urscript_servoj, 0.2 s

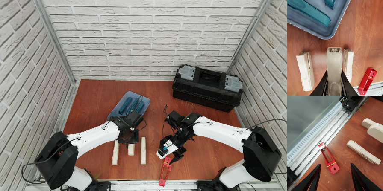R joints 43 87 56 -56 -37 -85, 122 -55 115, -39 48 -79, 78 62 -1, 68. L joints -42 83 52 -43 -3 -42, 222 110 84, 22 -15 -96, -2 -99 15, 25. Camera -137 61 877, 64 -2 -77, -1 -100 1
servoj([0.7448, 1.5203, 0.9758, -0.9848, -0.6513, -1.4851]) # right
rq_move(66) # right
servoj([-0.7400, 1.4553, 0.9058, -0.7438, -0.0469, -0.7323]) # left
rq_move(187) # left

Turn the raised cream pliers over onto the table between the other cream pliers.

servoj([0.8407, 1.6832, 1.0284, -1.1521, -0.6668, -1.9413]) # right
rq_move(64) # right
servoj([-0.8253, 1.5062, 0.8672, -0.7824, -0.1921, -0.8238]) # left
rq_move(255) # left
